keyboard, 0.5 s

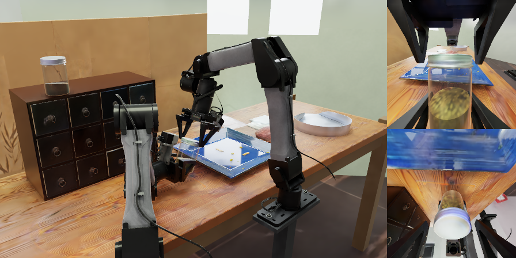R -3 430 994, -27 92 -28, 69 -2 -73, 88. L -26 490 968, 70 2 71, 71 -2 -70, 63. Camera 559, 0 37 93, 100 0 0

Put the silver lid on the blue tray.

R> f1 s1 x42 L> r1 x40
